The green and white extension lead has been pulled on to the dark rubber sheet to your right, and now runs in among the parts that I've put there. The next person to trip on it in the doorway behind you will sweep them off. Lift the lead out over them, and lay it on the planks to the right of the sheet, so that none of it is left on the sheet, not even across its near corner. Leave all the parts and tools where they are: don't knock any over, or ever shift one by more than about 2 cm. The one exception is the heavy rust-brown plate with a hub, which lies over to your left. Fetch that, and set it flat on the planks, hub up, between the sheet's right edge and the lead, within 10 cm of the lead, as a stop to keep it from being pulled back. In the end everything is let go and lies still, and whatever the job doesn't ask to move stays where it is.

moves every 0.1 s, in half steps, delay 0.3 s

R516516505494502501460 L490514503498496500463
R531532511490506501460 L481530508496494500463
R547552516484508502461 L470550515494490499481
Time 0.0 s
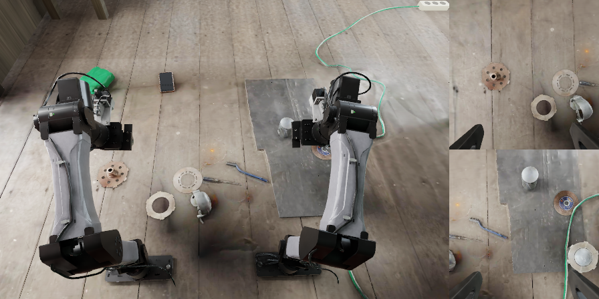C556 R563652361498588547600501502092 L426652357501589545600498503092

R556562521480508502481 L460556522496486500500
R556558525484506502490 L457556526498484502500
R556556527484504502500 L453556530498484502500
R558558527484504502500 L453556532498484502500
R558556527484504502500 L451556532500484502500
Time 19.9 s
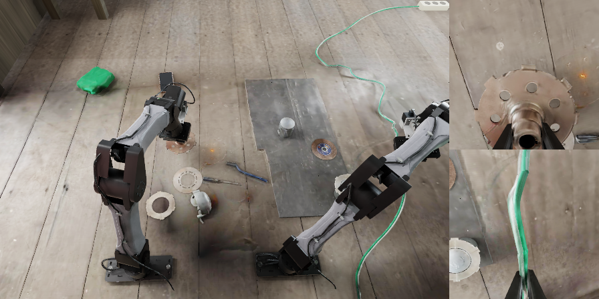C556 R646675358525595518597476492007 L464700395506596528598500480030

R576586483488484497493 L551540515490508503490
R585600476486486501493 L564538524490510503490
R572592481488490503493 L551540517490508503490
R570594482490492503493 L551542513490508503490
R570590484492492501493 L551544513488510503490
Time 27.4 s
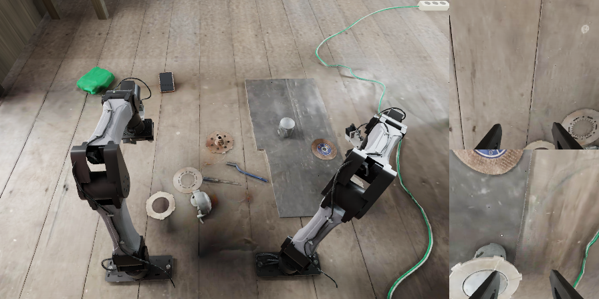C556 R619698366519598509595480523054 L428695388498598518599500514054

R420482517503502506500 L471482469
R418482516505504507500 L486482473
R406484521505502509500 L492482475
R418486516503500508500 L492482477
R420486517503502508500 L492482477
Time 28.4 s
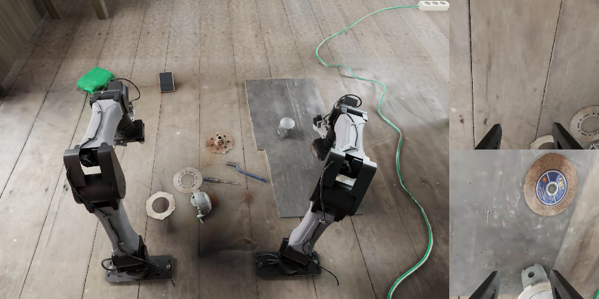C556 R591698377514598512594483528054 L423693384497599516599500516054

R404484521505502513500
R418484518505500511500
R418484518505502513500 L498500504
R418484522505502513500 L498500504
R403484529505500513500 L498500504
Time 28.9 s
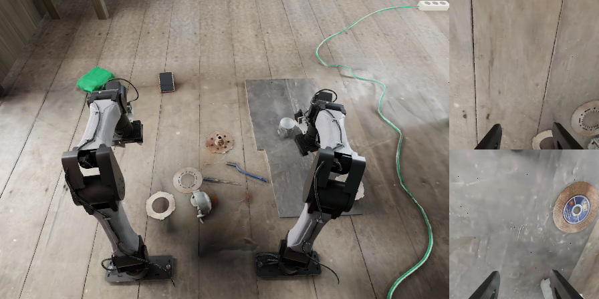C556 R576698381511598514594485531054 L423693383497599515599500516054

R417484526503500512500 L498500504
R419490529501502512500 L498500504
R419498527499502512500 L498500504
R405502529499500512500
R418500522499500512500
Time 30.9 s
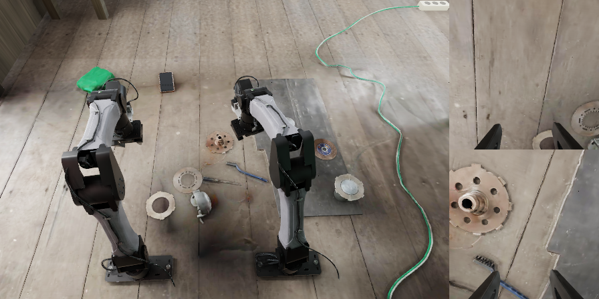C556 R520703400497598519591494540054 L422692383497599515599500516054

R421516525503500512500
R434512522503500512500
R442508519503500510500
R448506521503500510500
R450506519503500510500
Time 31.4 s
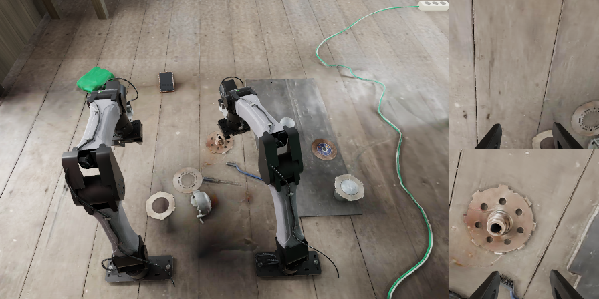C556 R510707403495598519591496542054 L422692383497599515599500516054

R453508514501500510500
R455508512501500510500
R455506512501498510500
R455506512501498508500
R457506510501498508500
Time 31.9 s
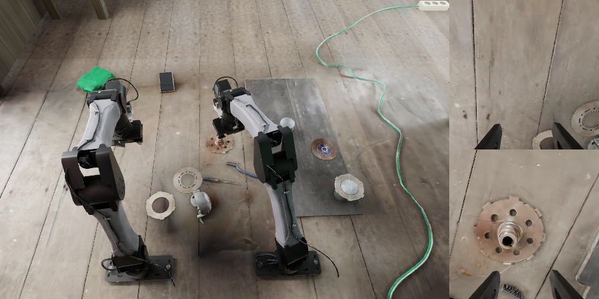C556 R506708406494598521591497541054 L422692383497599515599500516054

R463506507499500508500
R470506503499500508500
R474504504499500508500
R474504502499500508500
R474504502499500506500
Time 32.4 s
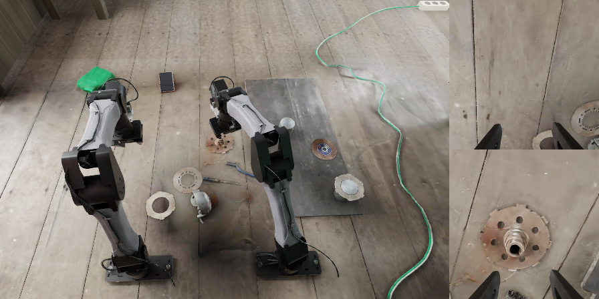C556 R503708407493597521591498542054 L422692383497599515599500516054

R476502502
R482502502
R492500501
hold
R502498502
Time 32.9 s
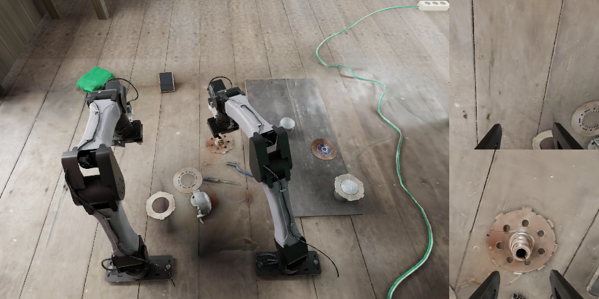C556 R500709407490597521591500542054 L422692383497599515599500516054

R504500502
R502500502
hold
hold
R502500502
R502500502
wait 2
R502520504
R501536506
R502548504
R502548496
R502546496
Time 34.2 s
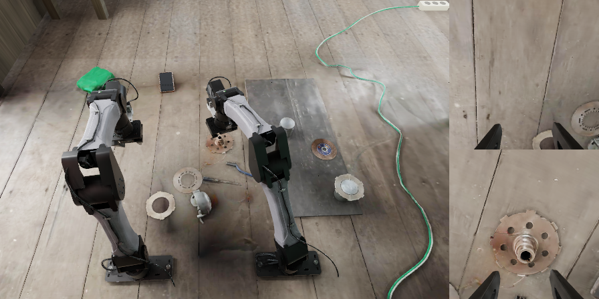C556 R499709408489597523591501542054 L422692383497599515599500516054

R502540496
R504538498
R504538496
R505538494
R505538492
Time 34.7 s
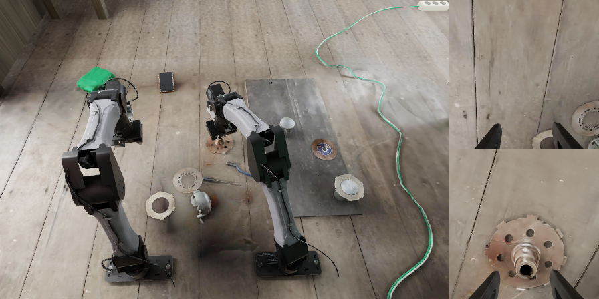C556 R499715409489597523591501542054 L422693383497599515599500516054

R505538492
R505532492
R507528493
R507522491
R507520489
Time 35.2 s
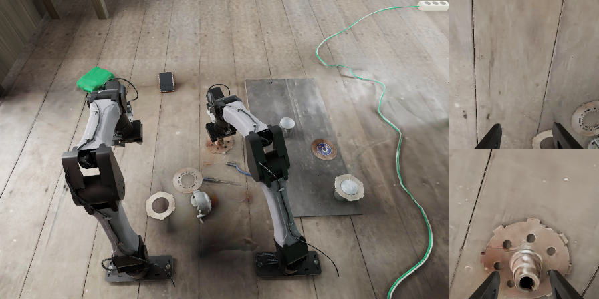C556 R498718409489597523591501542054 L422693383497599515599500516054

R507520489
R507518489
R505514490
R503510494
R502506496
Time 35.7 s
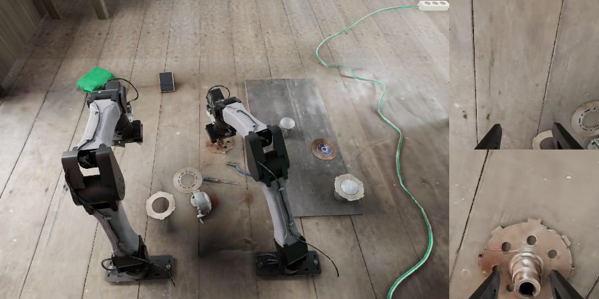C556 R498720409489597523591501542054 L422693383497599515599500516054

hold
hold
hold
R500500500500500500460
R500500500500500500460
R500500500500500500464
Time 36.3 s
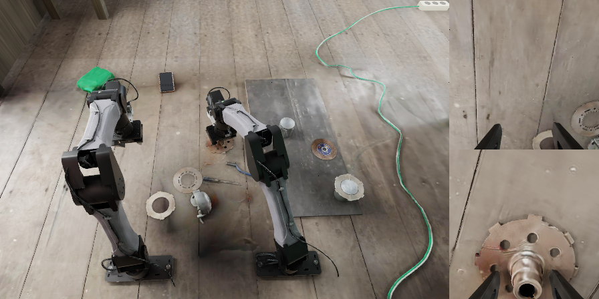C556 R499721408490597521591501542054 L422693383497599515599500516054

R500500498500500500471
R500500498500500500470
R500500498500500500470
R502474498
R502448498
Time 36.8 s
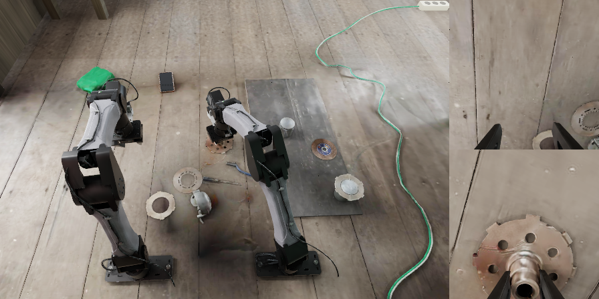C556 R499721408490597521591500542030 L422693383497599515599500516054

R522422496
R539396496
R555388497
R564376500508498505490
R546378502511498507490
R522384504515496507490
R500400502515494507490
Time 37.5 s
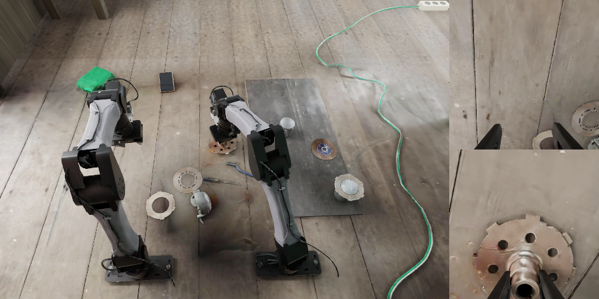C556 R506719406493599515591500541030 L422693383497599515599500516054

R494412501513494507490
R492416501513494507490
R492416503513496507490
R491420507515496507490
R493432507513498507490
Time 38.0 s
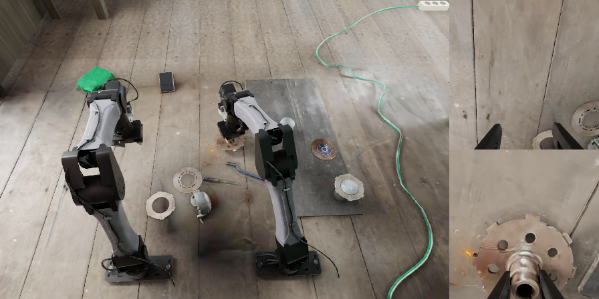C556 R510714406493599515591500541030 L422693383497599515599500516054

R495458506510498505490
R498488502
R498512500
R500518500
R500516500
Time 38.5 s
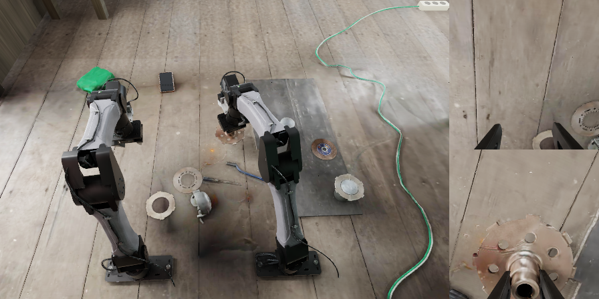C556 R509702407489597522591501542030 L422693383497599515599500516054

R500516500
R500516500
R500516500
R500516500
R500516500
R500516500
R523502494496508498490
R547488488496516500490
R572472485498524500490
R590452482500530500490
R600424483506534501490
R578414487510528501490
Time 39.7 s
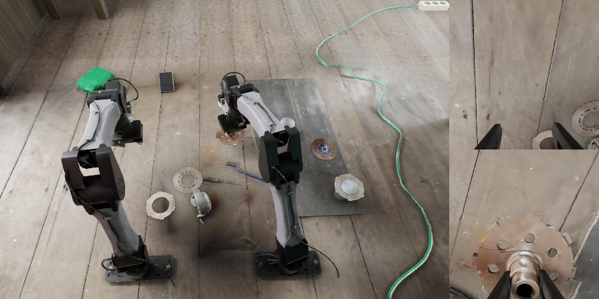C556 R512705405490598519591501541030 L422693383497599515599500516054

R576422481510528501490
R583442474506528499490
R597456469502532498490
R586460478502530498490
R588460480506528499490
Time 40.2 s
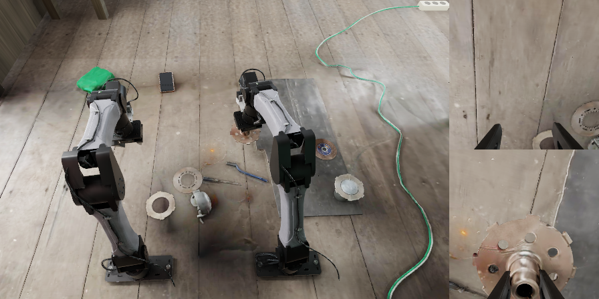C556 R525698404492597521596502528030 L422693383497599515599500516054

R588464478506528497490
R597466475506530497490
R584462488510526497490
R584464488510526497490
R585466488512526497490
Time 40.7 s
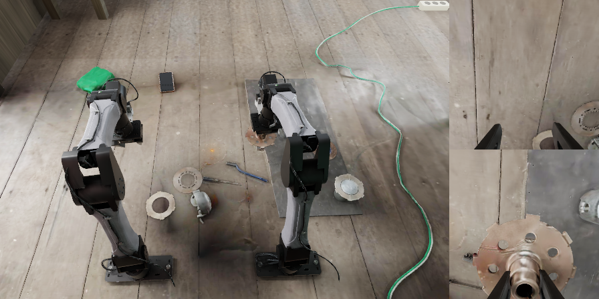C556 R542698399495598518599502513030 L422693383497599515599500516054

R594466487512530497490
R583466492512526497490
R585464494514526495490
R585466492514524495490
R593468489513526495490
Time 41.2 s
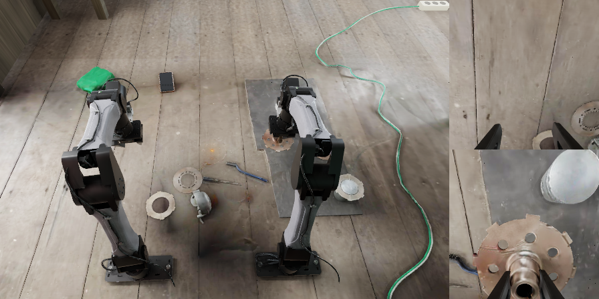C556 R556698395498598518600502500030 L422693383497599515599500516054

R583466492513524495490
R583466492513524493490
R581468489513522493490
R592468486513524493490
R582468488511522493490
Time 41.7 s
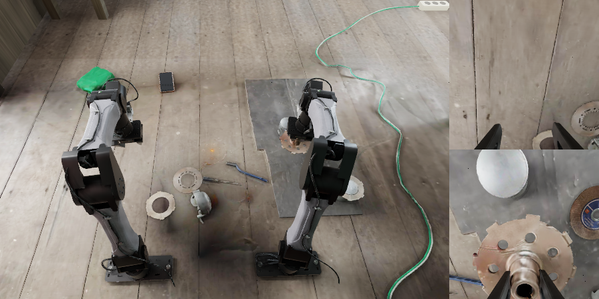C556 R572698393501598519599502484030 L422693383497599515599500516054

R585468488511522493490
R585468488511520493490
R595468489511522491490
R583468492511520491490
R585470496511520491490
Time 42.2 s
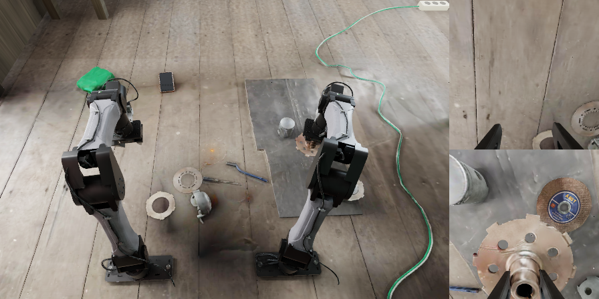C556 R586698389503598519596502471030 L422693383497599515599500516054

R588470500511520491490
R600472499511522491490
R591480498507520493490
R589492494503520494490
R587494492502520496490
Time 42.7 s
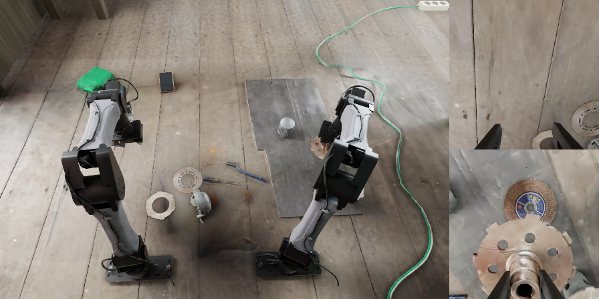C556 R599696386507598520591502460030 L422693383497599515599500516054

R596492487502522496490
R582490484500520496490
R582490482500520496490
R580492481498520498490
R590494478498522498490
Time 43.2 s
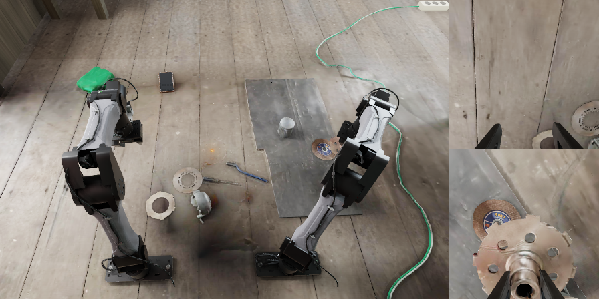C556 R615696385511597522585502447030 L422693383497599515599500516054

R578494477498520498490
R579500473498524498490
R579506473496526500490
R589510476498530500490
R572508477498526500490
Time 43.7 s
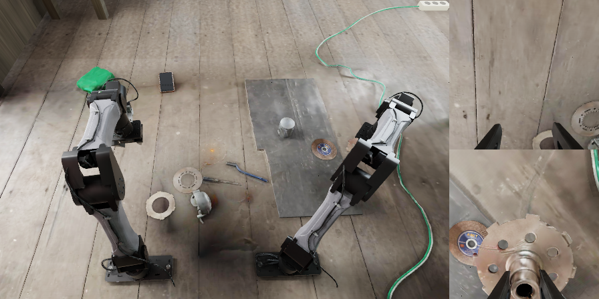C556 R631697382514597521578502437030 L422693383497599515599500516054

R561528472496522500490
R553542475496518500490
R554554481496516500490
R554568485498514498490
R549566491498512496490
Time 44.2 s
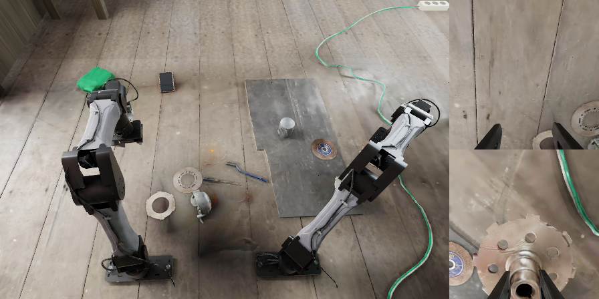C556 R643701380515597519571502430030 L422693383497599515599500516054

R539556494501508494490
R532546497501506494490
R530538497501506494490
R528534497501506494490
R527530494501506494490
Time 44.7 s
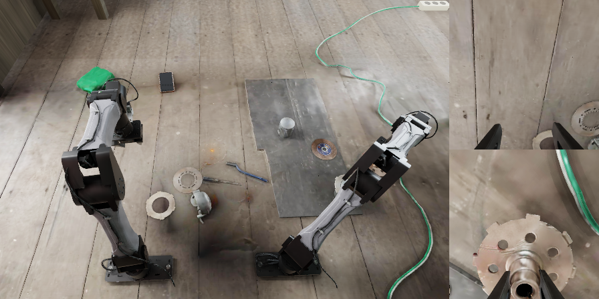C556 R647713378513598516569502428030 L422693383497599515599500516054

R523528492501506494490
R523528492501506494490
R523528492501506494490
R523524492501506494490
R523520492501506494490
